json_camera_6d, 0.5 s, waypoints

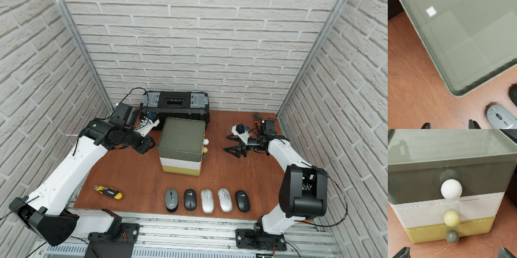R 157 68 806, -90 2 43, 28 -72 63, 65. L -180 58 707, 33 22 92, 80 46 -39, 31. Camera 859, 1 -64 -77
{"right": {"position": [0.157, 0.068, 0.806], "rotation": [-0.319, -0.689, -0.651, 0.284, -0.724, 0.628], "gripper": 0.065}, "left": {"position": [-0.180, 0.058, 0.707], "rotation": [0.504, -0.863, 0.024, 0.800, 0.456, -0.390], "gripper": 0.031}}

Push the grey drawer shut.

{"right": {"position": [0.157, 0.068, 0.806], "rotation": [-0.318, -0.691, -0.649, 0.285, -0.722, 0.630], "gripper": 0.068}, "left": {"position": [-0.177, 0.044, 0.697], "rotation": [0.494, -0.869, -0.039, 0.795, 0.469, -0.384], "gripper": 0.030}}
